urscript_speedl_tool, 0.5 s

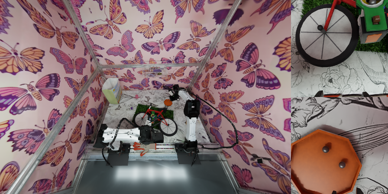R 314 821 627, -9 97 24, 94 0 35, 19. L -6 673 229, -1 78 63, 97 17 -19, 41. Camera 883, -1 77 64, 100 2 0

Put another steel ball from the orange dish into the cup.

speedl(in_tool([-0.001, -0.001, -0.001, 0.00, 0.00, 0.00]), a=5) # right
rq_move(200) # right
speedl(in_tool([-0.023, 0.080, 0.049, -0.17, 0.26, -0.15]), a=5) # left
rq_move(112) # left
